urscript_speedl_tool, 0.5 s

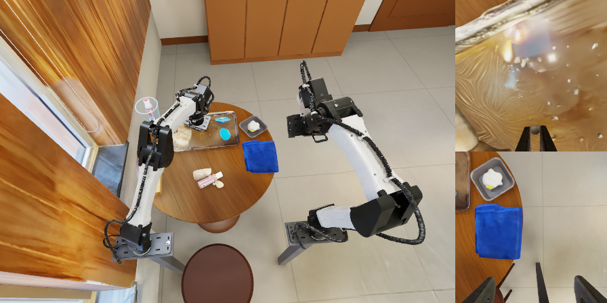R 227 651 495, -4 88 47, 100 0 7, 69. L -157 869 672, -9 97 22, 95 15 -27, 8. Camera 900, -2 85 53, 100 3 0

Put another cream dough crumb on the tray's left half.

speedl(in_tool([0.000, 0.000, 0.000, 0.00, 0.00, 0.00]), a=5) # right
rq_move(67) # right
speedl(in_tool([0.000, 0.001, -0.004, -0.01, 0.00, 0.00]), a=5) # left
rq_move(191) # left
